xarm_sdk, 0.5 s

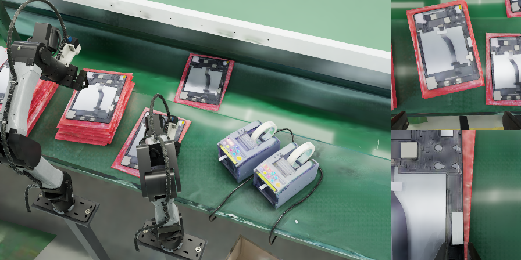R 303 -68 30, 51 0 -86, 3 -100 1, 20. L 281 232 308, 46 0 -89, -2 -100 -1, 93. Camera -379 -421 1203, 55 21 -81, 33 -94 -1
right.set_servo_cartesian([303.2, -68.2, 29.7, 179.3, -31.0, 1.9])
right.set_gripper_position(186)
left.set_servo_cartesian([280.6, 231.9, 308.1, -179.5, -27.5, -1.5])
left.set_gripper_position(850)

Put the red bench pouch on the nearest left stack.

right.set_servo_cartesian([305.6, -61.3, 53.3, 184.8, -34.4, 2.0])
right.set_gripper_position(183)
left.set_servo_cartesian([316.6, 183.1, 261.9, -184.9, -46.5, 9.7])
